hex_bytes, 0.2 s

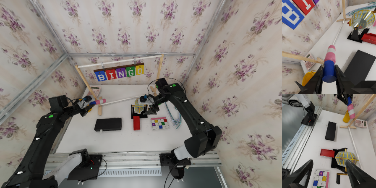R 21 515 312, -75 66 -8, -22 -13 97, 79. L -335 532 357, 42 52 74, 64 42 -65, 28. Camera 791, 1 77 64, 100 -1 0

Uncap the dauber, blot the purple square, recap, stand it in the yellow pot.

8008008008008008002077A271A7E886D710686D19
